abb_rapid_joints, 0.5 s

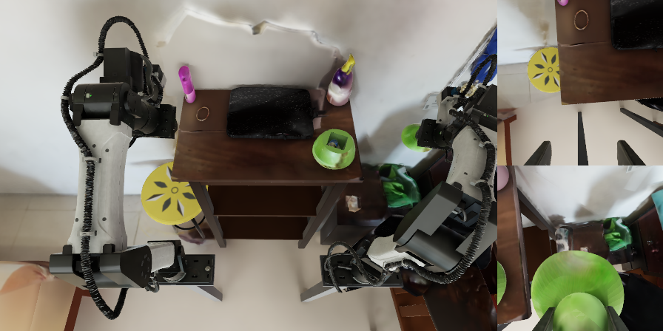R joints -35 83 70 -47 -13 -21, 317 -422 173, 54 -9 -84, -18 -98 0, 39. L joints 1 74 93 -81 4 5, 273 245 285, 46 -6 -89, -8 -100 3, 51. Camera -124 32 844, 46 2 -89, 1 -100 -2
T_ROB_R: MoveAbsJ [-34.7,82.6,69.5,-46.5,-13.2,-20.6], vmax, fine, tool0;
T_ROB_R: g_MoveTo 38.9;
T_ROB_L: MoveAbsJ [1.5,74.2,92.6,-81.1,4.5,4.9], vmax, fine, tool0;
T_ROB_L: g_MoveTo 51.1;

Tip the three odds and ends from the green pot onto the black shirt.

T_ROB_R: g_MoveTo 0.0;
T_ROB_L: MoveAbsJ [-13.0,72.3,84.6,-70.5,-3.4,-7.5], vmax, fine, tool0;
T_ROB_L: g_MoveTo 50.3;
